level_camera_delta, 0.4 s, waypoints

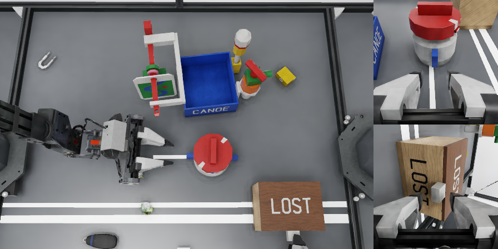R 210 732 -36, 0 47 88, -1 -88 47, 38. L -50 764 158, 94 34 -4, -4 0 -100, 32. Camera 821, -1 96 29, 100 1 0

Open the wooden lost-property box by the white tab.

R500500514497499501491
